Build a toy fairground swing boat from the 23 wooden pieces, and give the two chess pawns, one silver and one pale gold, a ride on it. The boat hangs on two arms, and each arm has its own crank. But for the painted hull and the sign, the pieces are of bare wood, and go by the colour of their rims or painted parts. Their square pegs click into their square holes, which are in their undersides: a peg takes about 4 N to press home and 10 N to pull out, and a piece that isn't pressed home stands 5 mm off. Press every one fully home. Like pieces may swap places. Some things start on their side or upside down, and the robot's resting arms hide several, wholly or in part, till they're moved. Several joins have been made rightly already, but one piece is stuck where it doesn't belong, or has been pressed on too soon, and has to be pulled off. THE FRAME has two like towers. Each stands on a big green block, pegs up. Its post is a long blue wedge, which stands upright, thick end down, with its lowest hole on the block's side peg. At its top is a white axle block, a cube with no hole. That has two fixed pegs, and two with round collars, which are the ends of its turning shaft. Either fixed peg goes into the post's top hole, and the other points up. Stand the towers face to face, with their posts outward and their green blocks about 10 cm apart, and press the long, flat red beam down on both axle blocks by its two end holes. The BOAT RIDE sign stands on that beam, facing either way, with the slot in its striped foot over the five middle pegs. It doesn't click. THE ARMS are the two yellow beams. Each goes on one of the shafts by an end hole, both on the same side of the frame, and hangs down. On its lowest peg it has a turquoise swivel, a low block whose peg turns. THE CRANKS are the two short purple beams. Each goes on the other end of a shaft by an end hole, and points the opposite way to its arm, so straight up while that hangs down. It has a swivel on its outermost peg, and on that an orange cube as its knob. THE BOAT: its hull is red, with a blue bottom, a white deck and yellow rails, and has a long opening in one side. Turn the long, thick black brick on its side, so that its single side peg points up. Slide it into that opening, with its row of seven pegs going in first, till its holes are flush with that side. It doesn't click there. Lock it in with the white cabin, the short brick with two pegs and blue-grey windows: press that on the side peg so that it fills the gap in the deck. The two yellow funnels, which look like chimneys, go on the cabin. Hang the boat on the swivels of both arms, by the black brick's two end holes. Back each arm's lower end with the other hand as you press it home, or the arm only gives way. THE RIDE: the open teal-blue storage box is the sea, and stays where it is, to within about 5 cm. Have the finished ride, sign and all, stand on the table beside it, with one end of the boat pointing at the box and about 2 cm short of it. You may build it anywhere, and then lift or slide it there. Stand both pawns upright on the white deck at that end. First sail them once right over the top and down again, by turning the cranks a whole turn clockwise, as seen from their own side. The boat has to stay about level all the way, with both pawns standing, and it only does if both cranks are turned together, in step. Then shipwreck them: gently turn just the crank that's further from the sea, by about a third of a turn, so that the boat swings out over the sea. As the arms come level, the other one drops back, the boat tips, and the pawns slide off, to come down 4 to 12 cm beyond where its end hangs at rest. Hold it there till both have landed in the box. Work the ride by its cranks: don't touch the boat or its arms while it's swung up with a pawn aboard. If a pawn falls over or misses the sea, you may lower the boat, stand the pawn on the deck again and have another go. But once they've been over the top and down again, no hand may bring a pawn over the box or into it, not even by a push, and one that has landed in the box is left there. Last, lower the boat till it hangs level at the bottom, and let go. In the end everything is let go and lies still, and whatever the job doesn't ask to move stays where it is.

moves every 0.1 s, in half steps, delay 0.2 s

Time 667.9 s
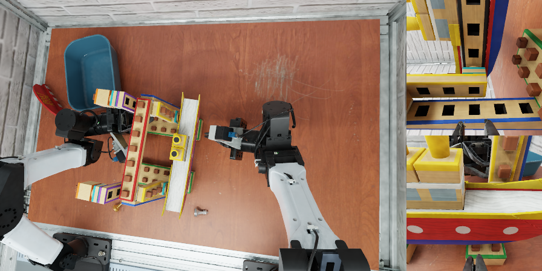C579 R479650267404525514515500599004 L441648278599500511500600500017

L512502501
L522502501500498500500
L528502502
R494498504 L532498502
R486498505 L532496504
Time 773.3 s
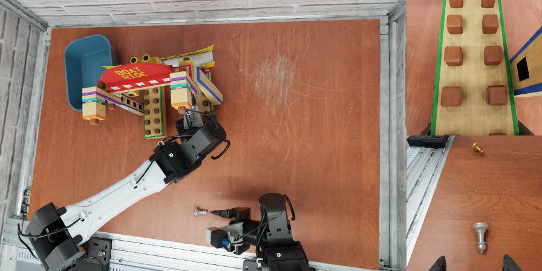C579 R482659208411545502503501600051 L474668285501573569599491508064

L500508496507506514490
L498510496507506514490
L498506498507504514490
L498504498507504512490
L496502498507504512490
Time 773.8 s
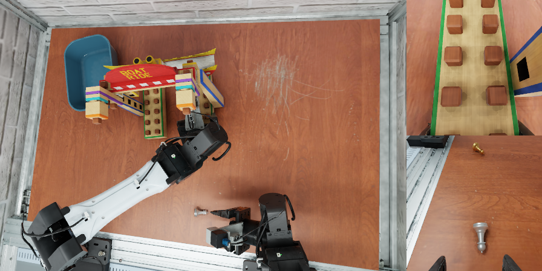C579 R482659208411545502503501600051 L475670284500574567600493507064

L498502498507504512490
L496504498507504512490
L498502498507504512490
L496502498507504512490
L498502498507504512490
L496502498507504512490
L496504498507504512490
L496502498507504512490
L498502498507504512490
L496502500507504512490
L496504498507504512490
L496504498507504512490
L498502498507504512490
L496502500507504512490
L498502498507504512490
L498502498507504512490
L498502498507504512490
L498504498507504512490
L496502498507504512490
L496502500507504512490
L496502500507504512490
L496502500507504512490
L503476510514502505490
L509448519522500501490
L506440534524498500490
L501434546526496500490
L496430560528496500490
L493426575530494500490
L489430581528494500490
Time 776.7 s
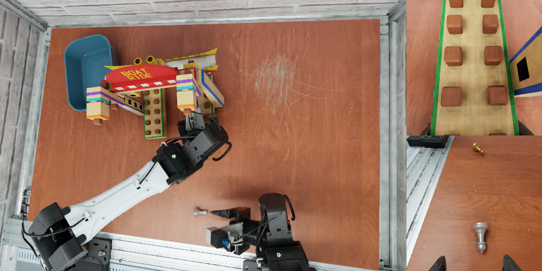C579 R482659208411545502503501600051 L475670284501573568600493506064

L489436581526494500490
L491442575524496502490
L494446569522500505490
L496448562522502507490
L496450558521504509490
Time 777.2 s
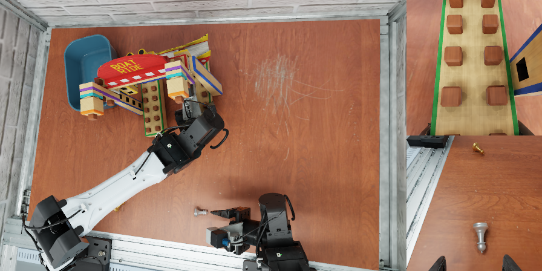C579 R482659208411545502503501600051 L474666292501571571599490509064

L497448552521504509490
L499448548520504507490
L499446542520504507490
L500446538520504507490
L502462528515506509490
